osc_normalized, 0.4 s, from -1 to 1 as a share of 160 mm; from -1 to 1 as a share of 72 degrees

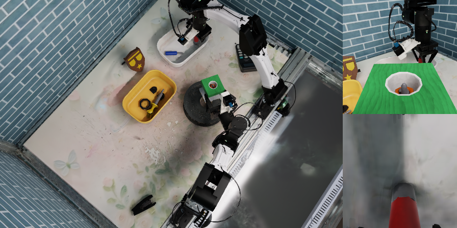R 443 -328 72, -2 1 -100, 99 -17 -2, 57. L 195 -97 218, 86 -50 -4, -51 -86 -5, 72. Camera 72 344 1417, 17 -21 -96, -79 -62 0

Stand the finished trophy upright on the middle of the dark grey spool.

[0.131, 0.116, 0.206, 0.085, -0.097, -0.149, -1.00, 0.104, 0.074, 0.100, -0.142, 0.060, 0.040, 0.34]
